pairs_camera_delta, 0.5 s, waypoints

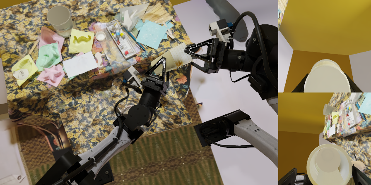R 151 -110 562, -94 -17 30, 28 13 95, 92. L 80 -87 590, 39 -92 2, -31 -15 -94, 56. Camera 848, 0 -26 -97

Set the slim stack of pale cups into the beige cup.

R: position x=-10 y=-5 z=+12 rotation rx=-1.8 ry=+1.4 rz=+1.6 | L: position x=+0 y=+0 z=+0 rotation rx=+0.2 ry=-0.2 rz=+0.1 grip=-4
